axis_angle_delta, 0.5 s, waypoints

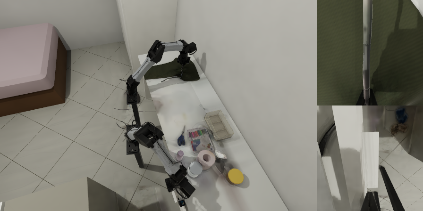R 237 -518 -8, -3 -8 -100, -98 -17 4, 0. L 464 439 51, 11 24 -97, 90 -44 -1, 5. Camera 133 -652 1061, 6 56 -83, 99 -10 0

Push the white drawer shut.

right position: -2.2 -0.3 2.5; rotation: 0.27 -0.95 0.15 1.2
left position: 0.1 0.0 0.0; rotation: 0.80 0.02 -0.60 0.6; gripper: 4.0
